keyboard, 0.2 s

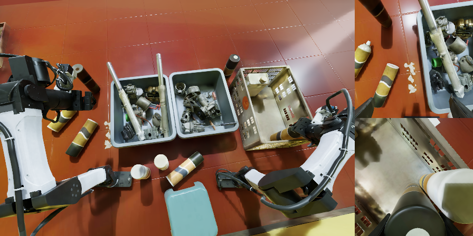R 544 621 194, 27 90 34, 82 -2 -58, 56. L -351 515 268, 1 90 43, 100 -1 0, 92. Camera 818, 2 93 37, 100 -2 0

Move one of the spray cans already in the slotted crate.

R> d1 f5 s1 x40
